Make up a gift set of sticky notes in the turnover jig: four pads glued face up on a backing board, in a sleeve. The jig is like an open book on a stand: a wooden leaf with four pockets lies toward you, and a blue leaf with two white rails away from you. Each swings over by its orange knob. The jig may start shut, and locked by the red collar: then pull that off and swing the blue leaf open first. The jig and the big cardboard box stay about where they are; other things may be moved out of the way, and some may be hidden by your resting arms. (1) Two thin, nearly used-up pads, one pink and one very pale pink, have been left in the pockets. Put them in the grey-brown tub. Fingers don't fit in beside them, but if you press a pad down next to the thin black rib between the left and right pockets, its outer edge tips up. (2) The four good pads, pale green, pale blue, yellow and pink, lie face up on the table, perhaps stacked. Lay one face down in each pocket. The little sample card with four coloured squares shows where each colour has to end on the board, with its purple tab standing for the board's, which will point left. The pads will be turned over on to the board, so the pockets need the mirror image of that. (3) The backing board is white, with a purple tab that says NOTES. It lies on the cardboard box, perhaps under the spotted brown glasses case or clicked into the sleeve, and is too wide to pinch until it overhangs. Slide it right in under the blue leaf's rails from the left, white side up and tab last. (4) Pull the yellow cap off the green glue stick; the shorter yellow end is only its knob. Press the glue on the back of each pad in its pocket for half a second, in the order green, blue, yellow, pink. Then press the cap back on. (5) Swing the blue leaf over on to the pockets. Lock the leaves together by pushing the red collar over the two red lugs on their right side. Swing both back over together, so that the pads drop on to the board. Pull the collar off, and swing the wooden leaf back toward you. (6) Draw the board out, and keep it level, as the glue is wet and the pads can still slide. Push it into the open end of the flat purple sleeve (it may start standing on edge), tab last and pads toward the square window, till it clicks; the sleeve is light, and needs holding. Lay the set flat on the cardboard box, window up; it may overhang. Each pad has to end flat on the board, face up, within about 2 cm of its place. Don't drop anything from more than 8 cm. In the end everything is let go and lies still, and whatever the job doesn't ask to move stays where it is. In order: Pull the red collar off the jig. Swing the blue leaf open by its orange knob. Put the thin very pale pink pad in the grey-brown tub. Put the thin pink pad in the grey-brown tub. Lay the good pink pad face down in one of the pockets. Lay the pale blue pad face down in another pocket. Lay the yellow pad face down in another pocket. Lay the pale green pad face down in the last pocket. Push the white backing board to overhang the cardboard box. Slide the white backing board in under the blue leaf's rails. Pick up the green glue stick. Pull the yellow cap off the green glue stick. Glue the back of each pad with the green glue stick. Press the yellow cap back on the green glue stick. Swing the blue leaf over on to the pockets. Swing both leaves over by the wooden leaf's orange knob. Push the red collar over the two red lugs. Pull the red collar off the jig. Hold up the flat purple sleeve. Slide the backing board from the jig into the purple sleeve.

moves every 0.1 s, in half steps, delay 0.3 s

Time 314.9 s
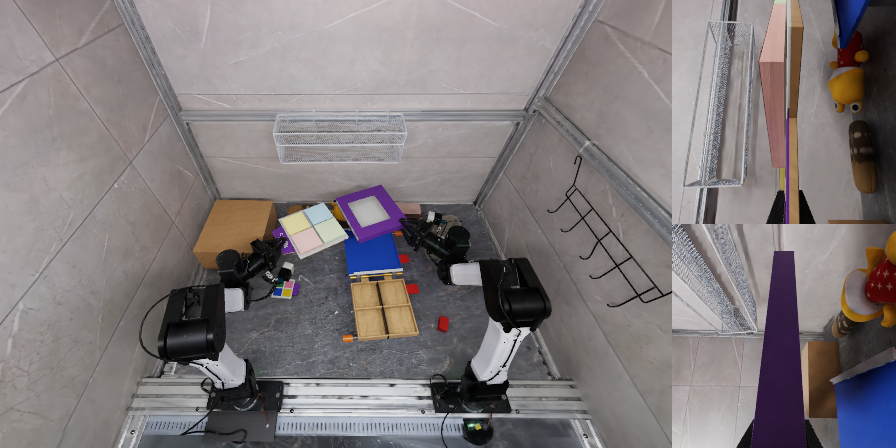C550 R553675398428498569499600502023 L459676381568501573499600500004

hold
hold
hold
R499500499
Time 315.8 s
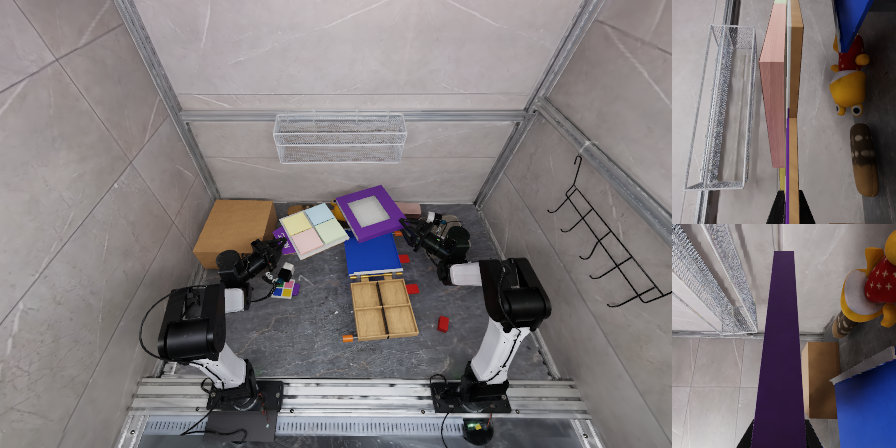C550 R553675398428498569499600502023 L459675381569501572499600500004

R481494494
R484492494
R487488494
R487486494
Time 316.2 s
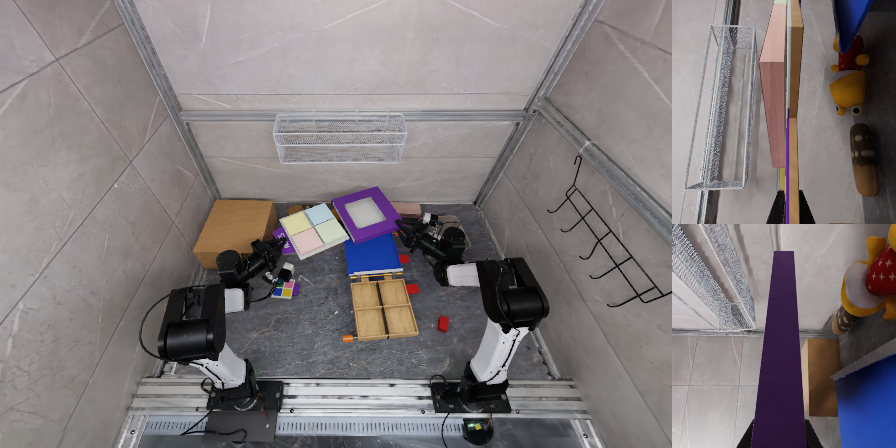C550 R549676397427499569499600501023 L459675381569501572499600500004

R487480494506502500490
R490476494507502501490
R494470495507502501490
R496464496506502500490
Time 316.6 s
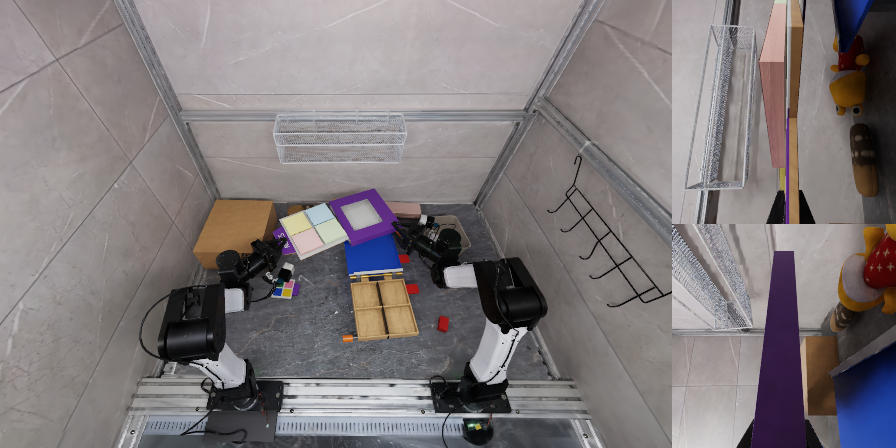C550 R547677396428500569499600500023 L459675381569501572499600500004

R496464502506500500490
R495464506506500500490
R492470512
R491470516
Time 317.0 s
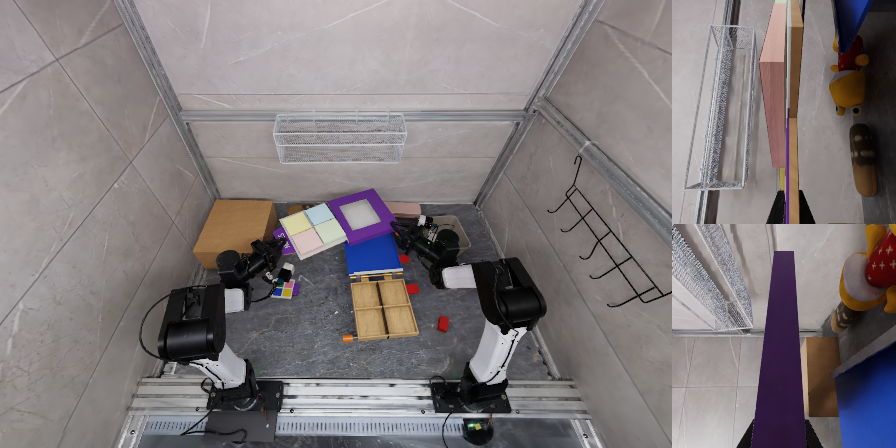C550 R546677396428499570499600500023 L459676381569501572499600500004

R491470516506500500490
R494478513
R496486510
R498486509
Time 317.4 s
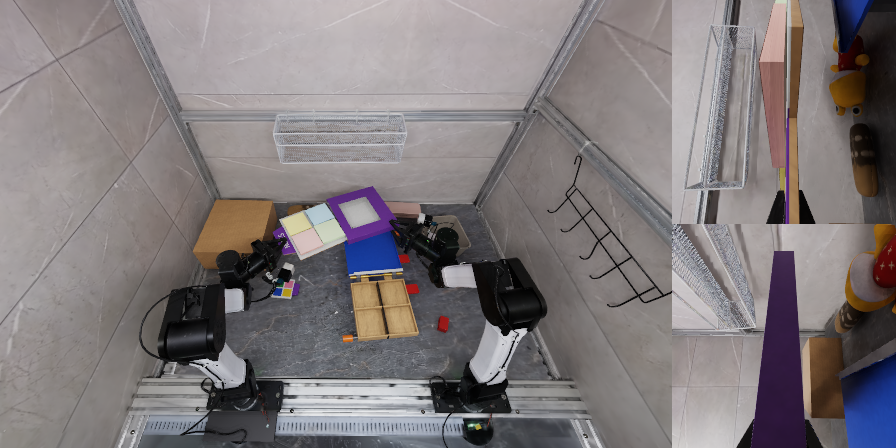C550 R545674397428498570499600501023 L459675381569501572499600500004

R498486509
R498486509
R498486509
R499488507
R500488506
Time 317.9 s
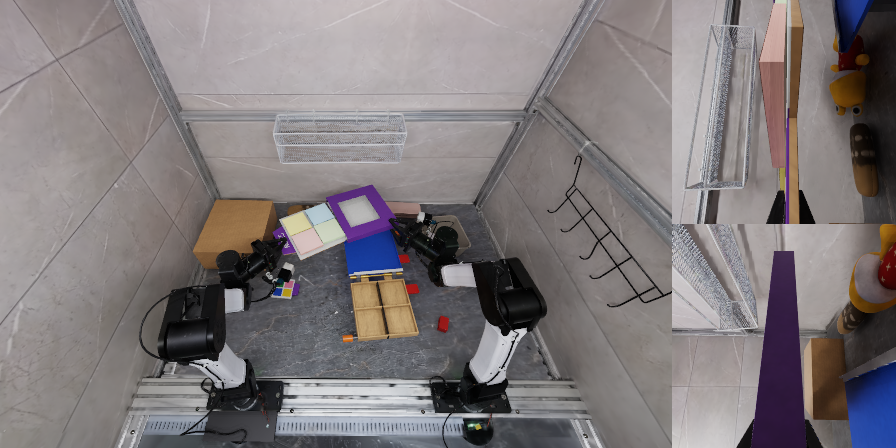C550 R544674397428498570499600501023 L459675381569501572499600500004

R500490503
R501490501
R501492501
R501492501
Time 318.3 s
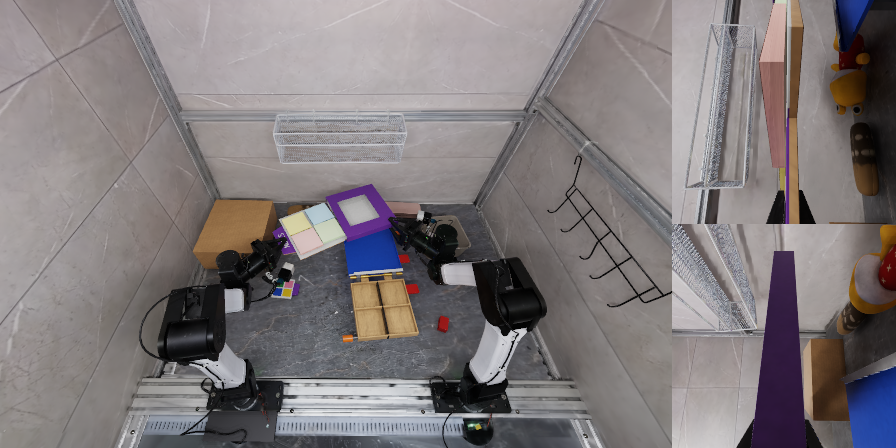C550 R544673398428499570499600501023 L459675381569500573499600500004

R501492501
R500492500
R501492501
R501494501
R500494500
R500494500
R500494500
R500494500
R500494500
R500494500
R500494500
R500494500
R499494499
R496494499
R490494496
R487492494
R481492491500500500490 L500502500
R478492491 L500500500
R478492494499494499490
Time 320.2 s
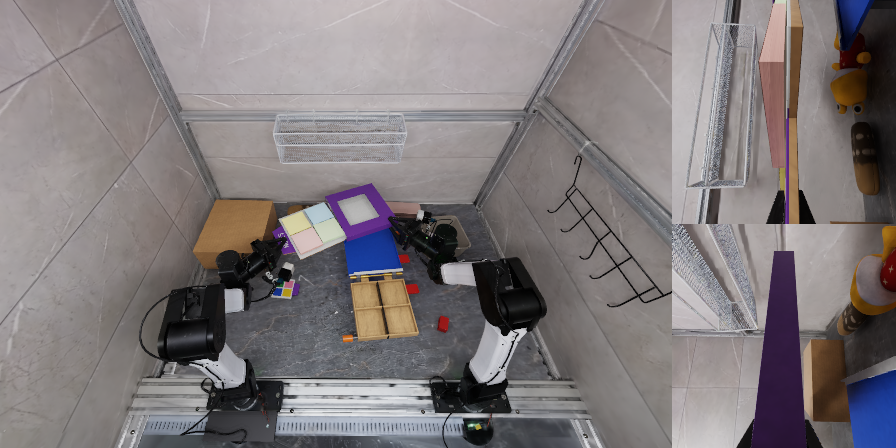C550 R544673398428499570499600501023 L459675381568500573499600501004

R481492497499490499490
R479492500498486496490 L504502498
R479496500498484496490 L505504497
R477500501497482497490 L507506495
